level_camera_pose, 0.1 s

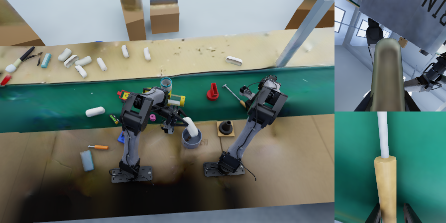R 473 986 559, -4 100 7, 84 0 55, 30. L 81 841 402, 89 10 -45, 35 50 79, 35. Camera 982, -2 88 48, 100 2 0
R618747390496600507584500555030 L520710350589510455535550579035

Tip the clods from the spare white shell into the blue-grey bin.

R618747390496600507584499555030 L520710350588510454535549580000
